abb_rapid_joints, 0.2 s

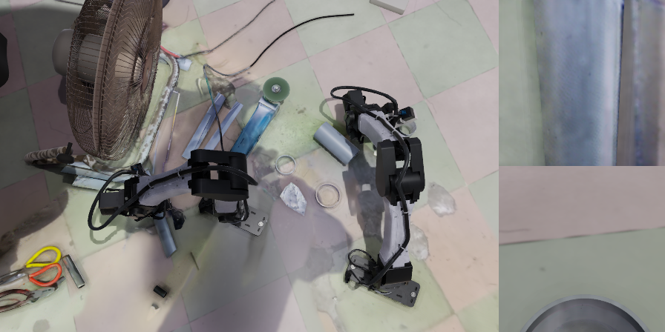R joints 33 137 92 -48 69 91, 444 -130 44, 49 -78 -37, -84 -54 1, 91. L joints 118 83 44 -49 10 72, -84 441 39, 12 11 -99, 73 -68 1, 58. Camera -189 85 1258, 26 12 -96, 42 -91 0
T_ROB_R: MoveAbsJ [32.6,136.5,92.5,-47.7,68.6,91.1], vmax, fine, tool0;
T_ROB_R: g_MoveTo 91.2;
T_ROB_L: MoveAbsJ [118.5,83.1,43.6,-48.7,9.7,71.6], vmax, fine, tool0;
T_ROB_L: g_MoveTo 58.5;

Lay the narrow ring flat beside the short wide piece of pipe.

T_ROB_R: MoveAbsJ [32.7,133.7,94.1,-52.2,68.5,91.2], vmax, fine, tool0;
T_ROB_R: g_MoveTo 91.7;
T_ROB_L: g_MoveTo 57.9;
